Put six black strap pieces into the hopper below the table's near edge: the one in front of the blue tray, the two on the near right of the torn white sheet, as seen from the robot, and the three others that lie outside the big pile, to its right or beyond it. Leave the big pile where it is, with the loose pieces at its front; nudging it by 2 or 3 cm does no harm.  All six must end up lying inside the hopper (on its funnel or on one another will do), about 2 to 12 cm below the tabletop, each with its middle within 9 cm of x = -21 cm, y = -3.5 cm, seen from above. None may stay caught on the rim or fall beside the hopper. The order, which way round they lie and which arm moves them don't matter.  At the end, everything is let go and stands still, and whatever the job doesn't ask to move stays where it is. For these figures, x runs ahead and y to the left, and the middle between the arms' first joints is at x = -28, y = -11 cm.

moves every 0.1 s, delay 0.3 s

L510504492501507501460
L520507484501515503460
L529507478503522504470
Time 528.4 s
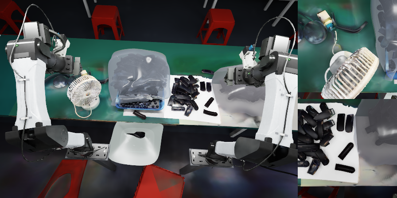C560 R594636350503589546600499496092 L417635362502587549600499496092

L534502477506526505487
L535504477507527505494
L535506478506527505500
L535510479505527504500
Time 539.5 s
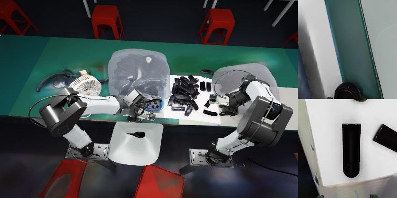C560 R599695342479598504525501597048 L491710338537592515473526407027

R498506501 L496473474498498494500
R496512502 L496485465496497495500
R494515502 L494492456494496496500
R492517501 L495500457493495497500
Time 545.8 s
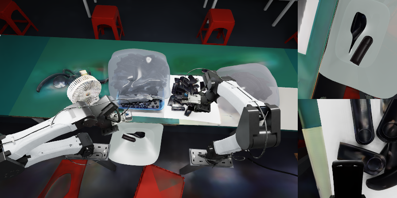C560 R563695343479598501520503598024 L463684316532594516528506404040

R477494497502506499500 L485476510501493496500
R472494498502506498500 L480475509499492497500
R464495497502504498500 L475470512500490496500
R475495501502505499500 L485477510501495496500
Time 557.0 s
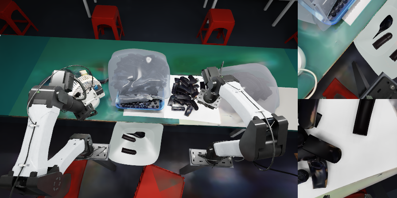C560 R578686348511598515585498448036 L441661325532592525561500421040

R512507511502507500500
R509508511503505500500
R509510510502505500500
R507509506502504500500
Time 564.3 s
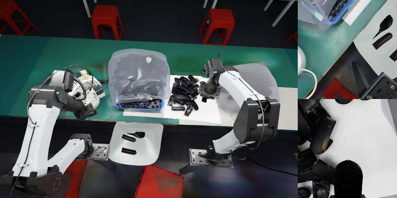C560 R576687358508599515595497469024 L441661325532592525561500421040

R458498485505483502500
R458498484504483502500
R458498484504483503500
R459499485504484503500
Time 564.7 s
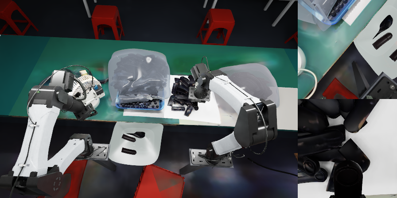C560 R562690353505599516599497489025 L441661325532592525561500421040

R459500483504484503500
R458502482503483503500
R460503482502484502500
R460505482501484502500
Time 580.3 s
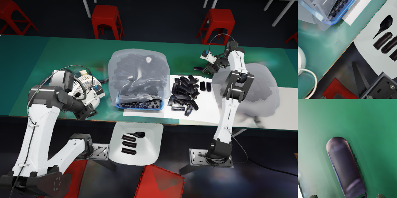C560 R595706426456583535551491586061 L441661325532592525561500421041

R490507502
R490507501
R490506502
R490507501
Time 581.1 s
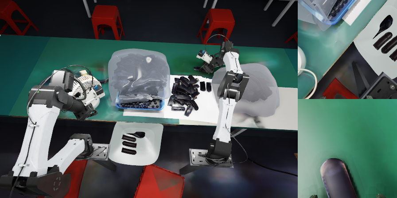C560 R590708431454581537550489586061 L441661325532592525561500421041

R497508496
R497508496
R497508496
R498507496
R499504498
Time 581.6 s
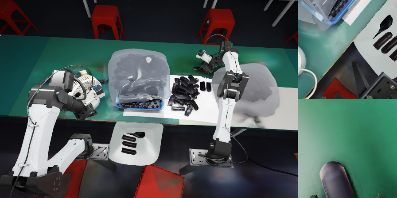C560 R590708430454581536550490586061 L441661325532592525561500421041

R501502499
hold
hold
hold
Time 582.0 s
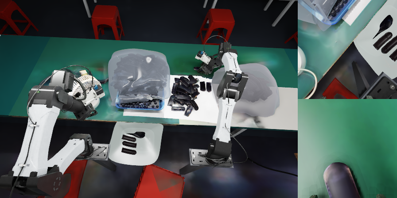C560 R589710430454582535550491586061 L441661325532592525561500421041

R501500500500500499495
R501499500500500499495
R501500500500500499490
R501500500500500499490
R501499500500500499490
R501499500500500499490
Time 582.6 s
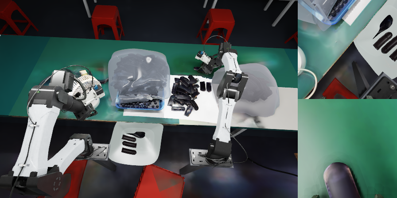C560 R589710430454582535550491586053 L441661325532592525561500421041

R500499500501500500490
R500499500501500500490
R500499500500500500490
R501499499500500499490
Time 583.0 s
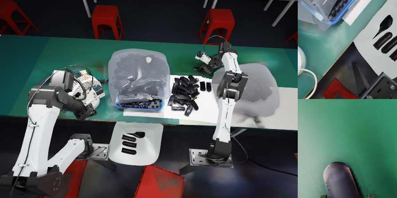C560 R589710430454582535550491586036 L441661325532592525561500421041

R501498500500500499490
R501498500500500499490
R501498500500500499490
R501498500500500499495
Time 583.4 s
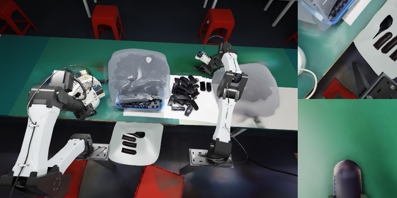C560 R589710430454581535550491586026 L441661325532592525561500421041

R501498500500500499495
R508486495501500499495
R516473491501500499505
R523457480
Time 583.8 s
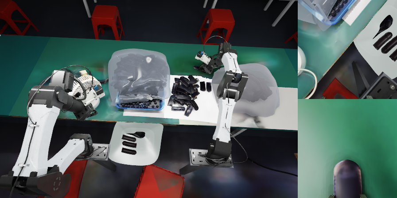C560 R589710430454581535550492586026 L441661325532592525561500421041

R528441475504498499500
R523439471507498500500
R513445469509497500500
R501457465508496500500
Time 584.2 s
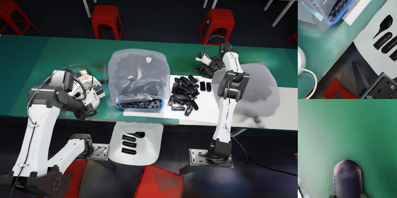C560 R591707422454584528549499587026 L441661325532592525561500421041

R498471477506497501500
R494480476506497502500
R490485473506497502500
R485484463505497502500
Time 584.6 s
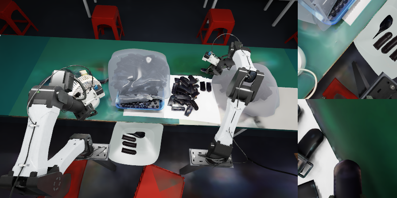C560 R593695410455584529548495588026 L441661325532592525561500421041

R489479476506498502500
R488479476506497502500
R485483473506497502500
R480486464505496502500
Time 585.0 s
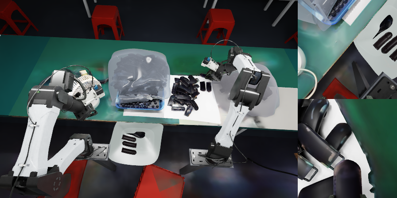C560 R590695399455584528547495588026 L441661325532592525561500421041

R483484476506496502500
R483484477506496501500
R482486473506497502500
R479488464504496502500
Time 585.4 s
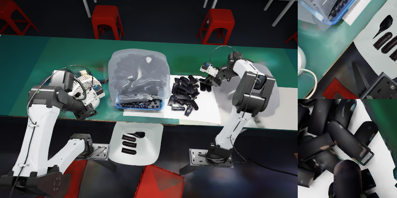C560 R585694388454584528545494589026 L441661325532592525561500421041

R484487476505497502500
R485487477505497502500
R483490472505497502500
R479491464504497502500
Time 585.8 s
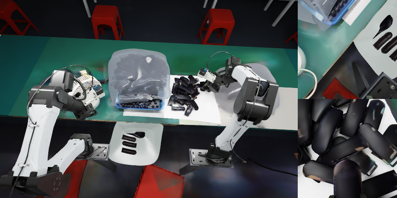C560 R580693378454584527542494590026 L441661325532592525561500421041

R484489476505497501500
R483490477505498502500
R480493474504498502500
R476494466502498502500
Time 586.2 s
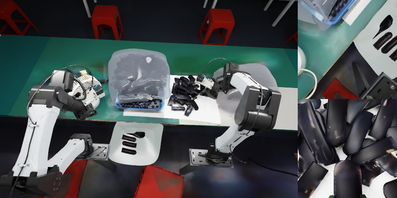C560 R575692368453584527539493592026 L441661325532592525561500421041

R482492477503499502500
R480493479503500502500
R476495477502500502500
R470496470
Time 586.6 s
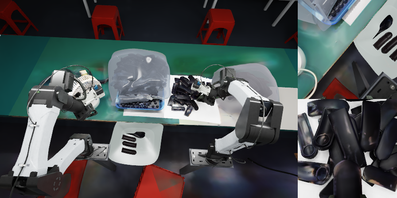C560 R569692358453584526536491593026 L441661325532592525561500421041

R478495480501501503500
R476496483501502503500
R471498483501501503500
R464499477
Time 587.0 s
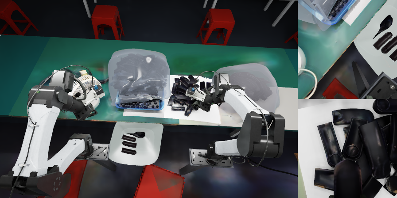C560 R561692350453584526533490594026 L441661325532592525561500421041

R474498484500502503500
R473499489499503503500
R467500492499503502500
R460501489499502502500
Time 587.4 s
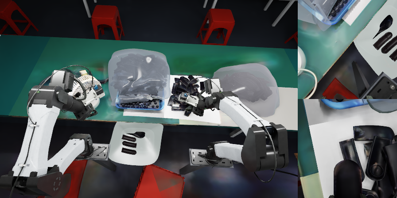C560 R550692344452584525530488595026 L441661325532592525561500421041

R472500492498504502500
R473502492497505502500
R468503492498504502500
R461505489498502502500
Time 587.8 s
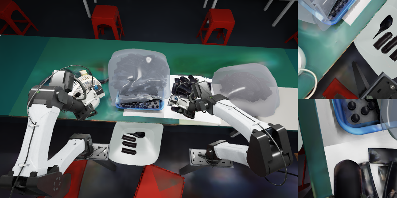C560 R539692341452584525527487595026 L441661325532592525561500421041

R473505492497503501500
R475505489497504501500
R471503486498503502500
R465503480499502502500
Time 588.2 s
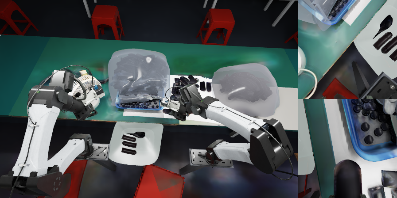C560 R527694337452584524526488596026 L441661325532592525561500421041

R476503486498503502500
R480503483498504501500
R478503478499503501500
R474504470
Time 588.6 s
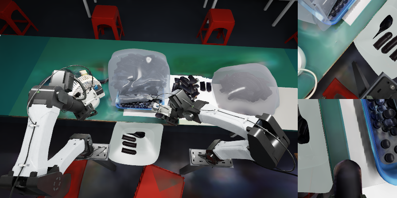C560 R518695332451584522523488597026 L441661325532592525561500421041

R483505479498503502500
R486506478498504501500
R486507473498503501500
R481508465
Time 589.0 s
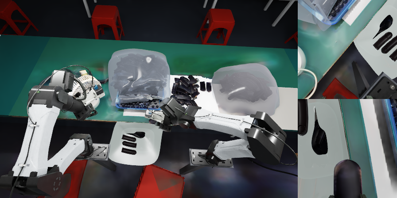C560 R510696323450584521521488597026 L441661325532592525561500421041

R488507476498503501500
R488512479498504500500
R486517477499503500500
R483522470
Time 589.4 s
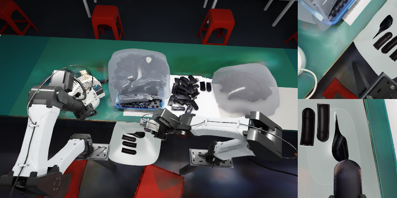C560 R504698313450584520519488597026 L441661325532592525561500421041

R490517480498503500500
R493522487499504500500
R493525492499503501500
R495530490
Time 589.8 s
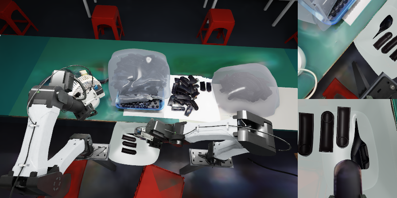C560 R499704304451585519517488598026 L441661325532592525561500421041

R498527492
R498517494
R498514497
R498513499
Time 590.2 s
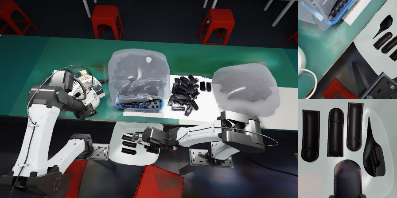C560 R496712302451585520518488598026 L441661325532592525561500421041

R499514499499500500500
R501513498
R500511498
R499511498
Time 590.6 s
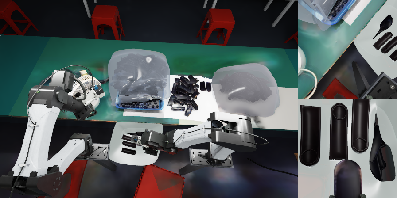C560 R495716301451585520519488597026 L441661325532592525561500421041

R499511498
R500510498
R501507498
R500504498
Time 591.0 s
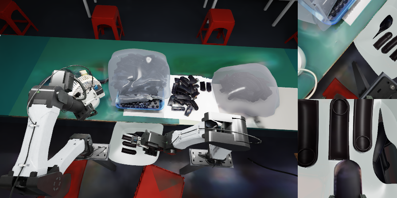C560 R495719301451585520519488597026 L441661325532592525561500421041

R500502498
R499502498
R499501498
R499502498
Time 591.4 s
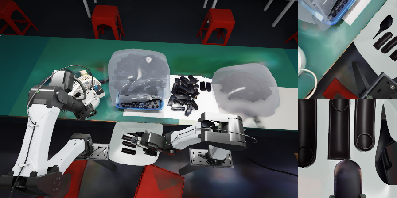C560 R495720301451585520519488597026 L441661325532592525561500421041

R500502498
R501502498
hold
hold
hold
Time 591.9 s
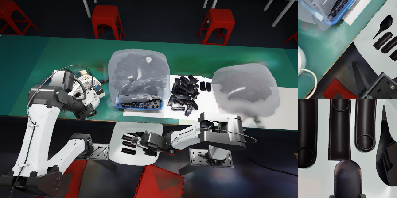C560 R495721301451585520519488597026 L441661325532592525561500421041

R499500499499500501514
R500500499499500500511
R500500500499500500506
hold
